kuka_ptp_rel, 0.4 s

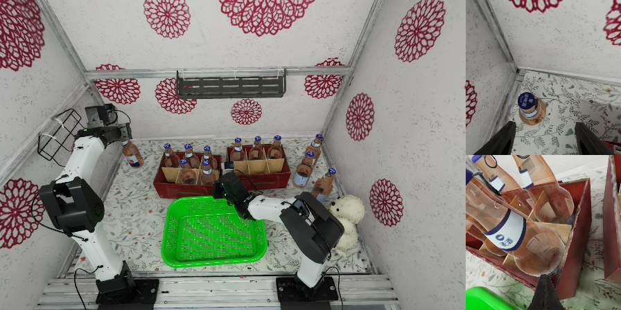R joints 42 100 51 21 5 34, 368 10 135, 72 52 -46, 32 -84 -44, 0. L joints 11 114 109 -33 1 1, 553 417 267, 78 14 -61, 18 -98 0, 63. Camera -128 -63 865, 67 0 -74, -1 -100 -1

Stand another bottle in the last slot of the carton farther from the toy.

L: PTP_REL {A1 0.98, A2 2.03, A3 2.70, A4 -0.82, A5 -0.12, A6 -0.30}
L: GRIP(63.7)
